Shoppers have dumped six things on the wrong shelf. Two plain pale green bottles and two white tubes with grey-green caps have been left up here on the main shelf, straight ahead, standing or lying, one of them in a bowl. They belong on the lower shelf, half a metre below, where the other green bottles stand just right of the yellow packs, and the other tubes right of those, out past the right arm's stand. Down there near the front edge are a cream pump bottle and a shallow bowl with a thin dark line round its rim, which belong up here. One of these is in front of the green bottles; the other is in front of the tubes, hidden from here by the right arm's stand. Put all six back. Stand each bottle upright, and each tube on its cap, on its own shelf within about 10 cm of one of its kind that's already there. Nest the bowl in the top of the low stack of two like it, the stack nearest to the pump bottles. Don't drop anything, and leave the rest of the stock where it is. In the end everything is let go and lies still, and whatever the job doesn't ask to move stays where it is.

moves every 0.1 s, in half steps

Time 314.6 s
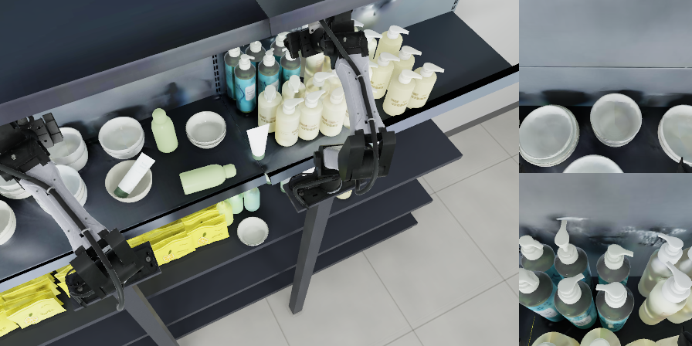C558 R527703485462555574590502544092 L369704411466555576591499542092

R492506488498498495500
R482510476493498490500
R470520460490494482488
R470520451490496478488
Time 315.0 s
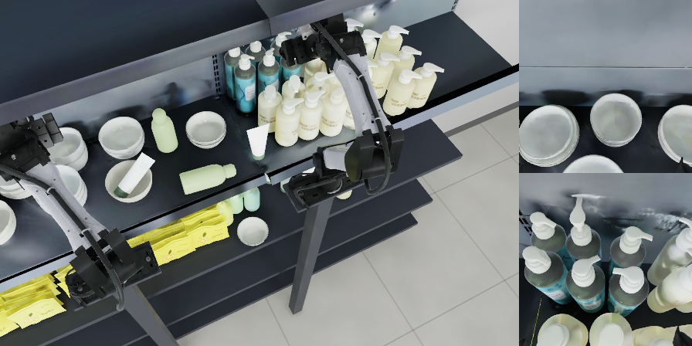C558 R522708479461563567586499550083 L369704411466555576591499542092

R473522448493498477482
R479524449495502478487
R483530450493504477482
R488540450491506476487
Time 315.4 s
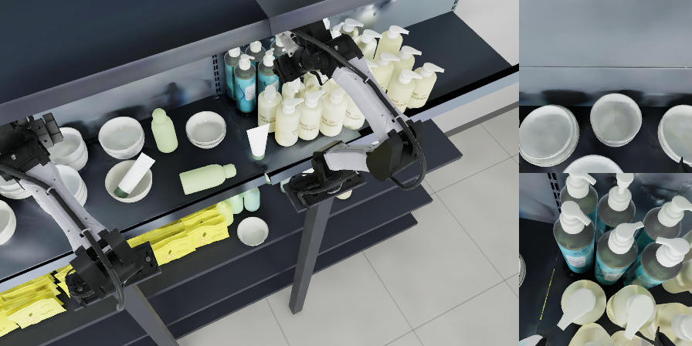C558 R516712469464571561581492558062 L369704411466555576591499542092

R488544448494506475482
R488546450494506475488
R489544451496506476494
R488544455495508478500
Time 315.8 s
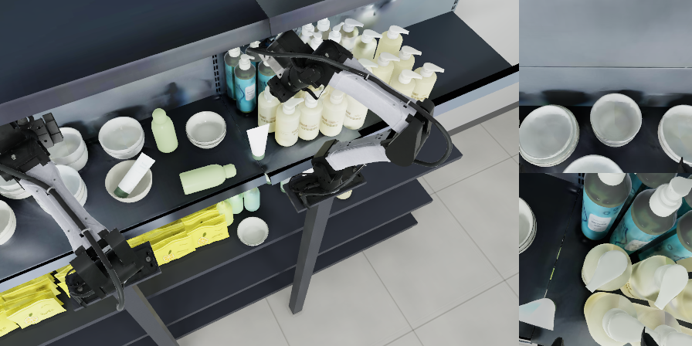C558 R512720457471580553575484565045 L369704411466555576591499542092

R487546452497508479500
R485544451498506479500
R486544449499506482500
R484542449500506485500
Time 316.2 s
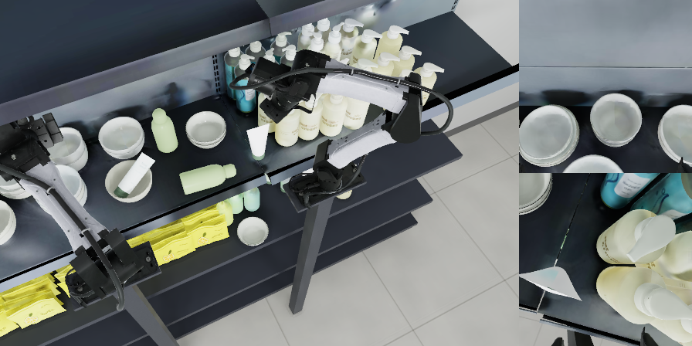C558 R509730445483586547566475571044 L369704411466555576591499542092

R485546447502506486500
R486548445502506486500
R487550446504506486500
R487550446505506489500
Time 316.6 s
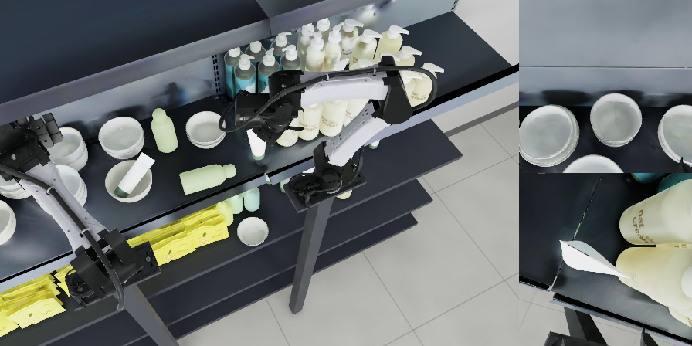C558 R507739434492589546559467574044 L369704411466555576591499542092

R487554448505504489500
R486554449504504491500
R482560452506502492500
R478564452504500491500
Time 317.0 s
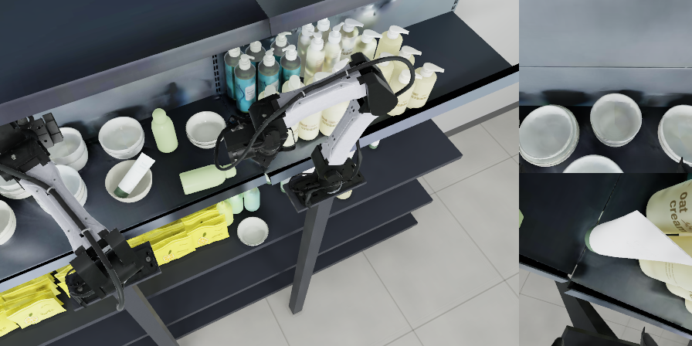C558 R504749425498588548553461575044 L369704411466555576591499542092

R480568453504498491500
R481570454504496491500
R485572456504494491500
R487572457504494491500
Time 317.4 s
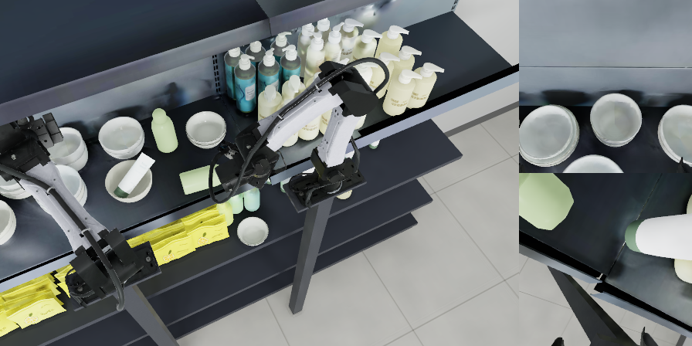C558 R500759418500587549548457577044 L369704411466555576591499542092

R491574458505492489500
R493574457505492489500
R496576461504492491500
R497578463503492493500
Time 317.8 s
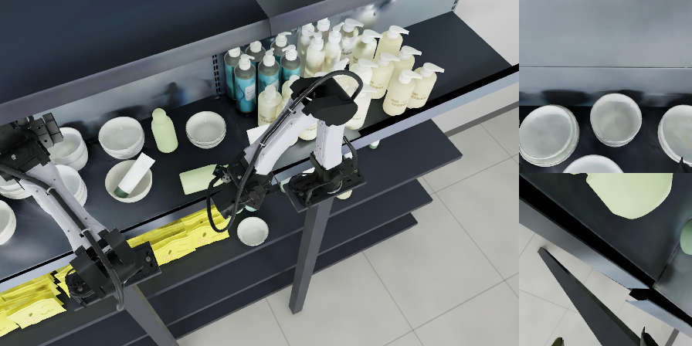C558 R498773410502586550539453579044 L369704411466555576591499542092

R502578468504492491500
R504578471504492491500
R505580476504492491500
R504582477503492493500
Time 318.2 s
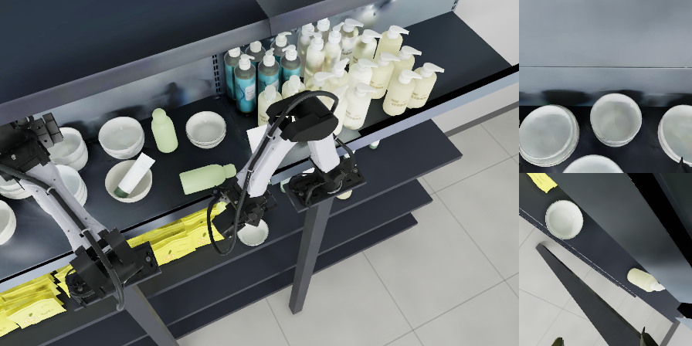C558 R497787405502586551533451581044 L369704411466555576591499542092

R506582483504492491500
R506582487504492491500
R504584491504492491500
R501584494504490491500
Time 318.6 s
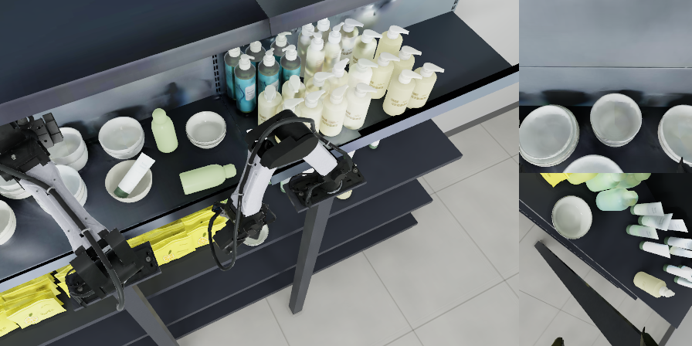C558 R496800402503586552530450581044 L369704411466555576591499542092

R497584497502490490500
R492582494500490491500
R485582493499490493500
R484584497499490493500
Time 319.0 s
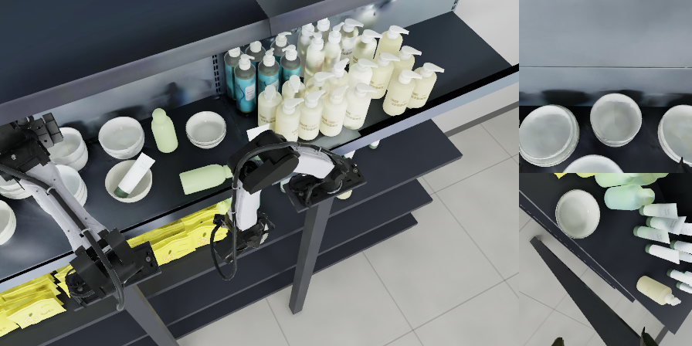C558 R497814402504585552524448582044 L369704411466555576591499542092

R485584500499490493500
R487584505499490493500
R487584509497492492500
R488586512497492492500
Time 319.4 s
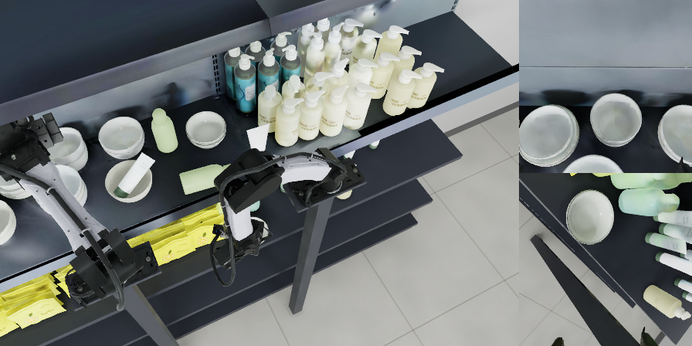C558 R495830403505586551518449584044 L369704411466555576591499542092

R490586513497492492500
R492586512499490493500
R492586512498490495500
R492588514498490495500
